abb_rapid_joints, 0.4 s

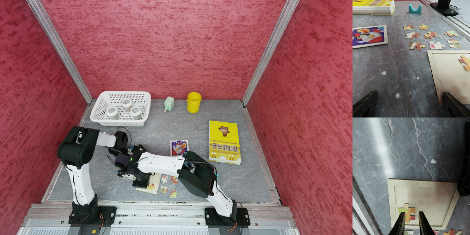R joints 70 122 97 -62 0 -13, 140 86 39, 0 2 -100, 99 -11 0, 18. L joints -10 117 53 -31 67 95, 258 104 15, -19 -90 -40, -98 21 1, 93. Camera -118 -66 866, 63 0 -78, 1 -100 1
T_ROB_R: MoveAbsJ [69.9,122.5,96.6,-62.4,0.0,-13.2], vmax, fine, tool0;
T_ROB_R: g_MoveTo 18.4;
T_ROB_L: MoveAbsJ [-10.2,116.9,53.5,-31.4,66.7,94.7], vmax, fine, tool0;
T_ROB_L: g_MoveTo 92.9;

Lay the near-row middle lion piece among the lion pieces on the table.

T_ROB_R: MoveAbsJ [70.5,124.8,97.0,-61.9,-0.1,-14.3], vmax, fine, tool0;
T_ROB_R: g_MoveTo 17.1;
T_ROB_L: MoveAbsJ [-10.2,117.0,52.7,-29.5,63.8,95.3], vmax, fine, tool0;
T_ROB_L: g_MoveTo 93.1;
